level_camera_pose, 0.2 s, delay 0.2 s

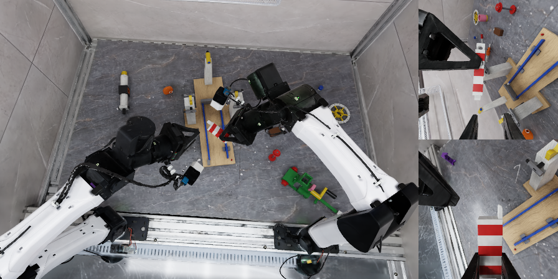R 54 608 238, -64 77 -4, 41 38 83, 23. L -35 592 225, 73 50 47, -40 86 -31, 28. Camera 829, 1 94 34, 100 -1 0
R514652309436577496541538583023 L491648306573550547460586469028

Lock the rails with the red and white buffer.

R514652310436577496541538583010 L495645307576547544457588482028
